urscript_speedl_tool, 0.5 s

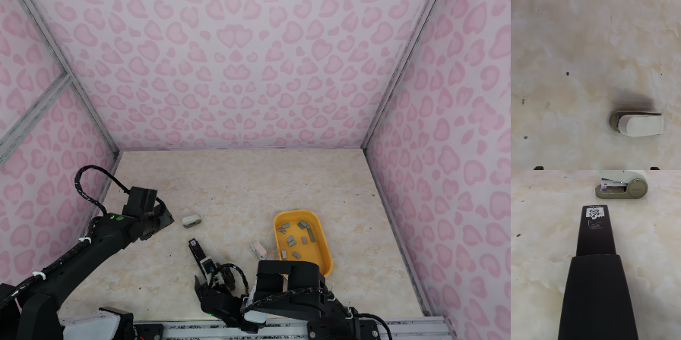R -156 876 295, -52 40 76, 83 5 55, 75. L -307 768 427, 1 84 54, 84 -31 45, 59. Camera 890, 0 77 64, 100 0 0

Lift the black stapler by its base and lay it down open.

speedl(in_tool([-0.010, 0.001, 0.006, 0.00, 0.01, 0.00]), a=5) # right
rq_move(60) # right
speedl(in_tool([0.000, 0.000, 0.000, 0.00, 0.00, 0.00]), a=5) # left
rq_move(96) # left
